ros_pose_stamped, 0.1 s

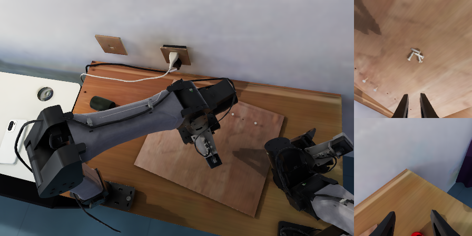R 267 -281 86, 77 -54 -34, -63 -74 -23, 51. L 222 42 91, 3 -11 -99, -57 82 -11, 18. Camera 46 12 738, 31 16 -94, 21 -97 -10
right_pose: {position: {x: 0.2666, y: -0.2806, z: 0.0864}, orientation: {x: 0.744, y: -0.343, z: 0.564, w: 0.106}}
right_gripper: {position: 0.0514}
left_pose: {position: {x: 0.2216, y: 0.0421, z: 0.0915}, orientation: {x: 0.299, y: -0.953, z: 0.057, w: 0.003}}
left_gripper: {position: 0.0177}

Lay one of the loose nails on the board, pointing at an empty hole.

right_pose: {position: {x: 0.2583, y: -0.2884, z: 0.0859}, orientation: {x: 0.833, y: -0.278, z: 0.474, w: 0.068}}
right_gripper: {position: 0.0523}
left_pose: {position: {x: 0.2153, y: 0.0255, z: 0.0653}, orientation: {x: 0.186, y: -0.982, z: 0.038, w: -0.014}}
left_gripper: {position: 0.0176}
